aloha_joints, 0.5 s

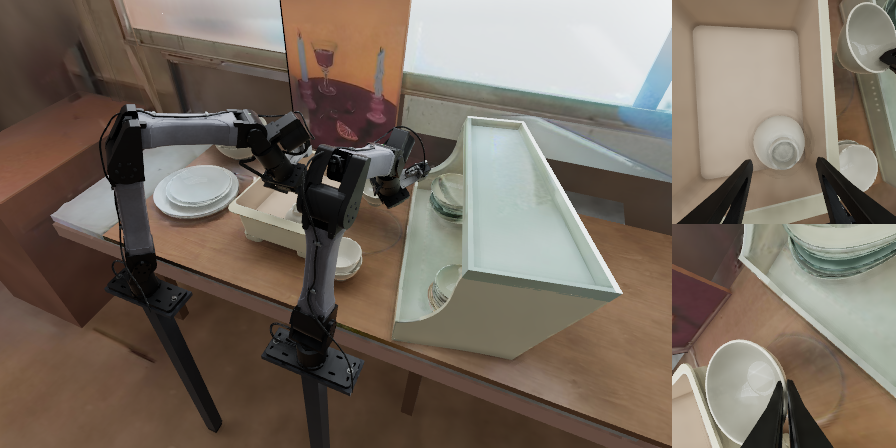R joints -4 105 79 -32 -6 38, 463 -239 122, 53 9 -84, -53 -75 -41, 6. L joints -42 100 88 -53 -8 -37, 332 -30 172, 40 -16 -90, -9 -99 13, 70. Camera -409 -481 850, 67 31 -68, 41 -91 -1
[-0.735, 1.752, 1.539, -0.927, -0.137, -0.643, 0.76, -0.072, 1.827, 1.377, -0.556, -0.109, 0.657, 0.06]

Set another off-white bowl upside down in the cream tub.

[-0.608, 1.608, 1.431, -0.816, 0.077, -0.607, 0.76, -0.162, 1.760, 1.623, -0.778, -0.413, 0.642, 0.00]
